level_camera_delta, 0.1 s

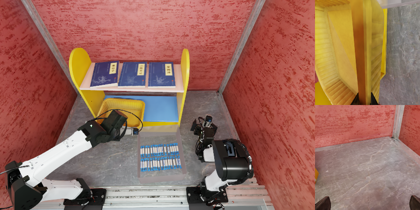R 275 772 494, 20 23 95, 98 5 -21, 93. L -209 668 400, -3 76 65, -9 64 -76, 11. Camera 887, -1 77 63, 100 1 0

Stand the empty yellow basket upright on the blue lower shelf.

R500500500500500500500 L519495543507508493489
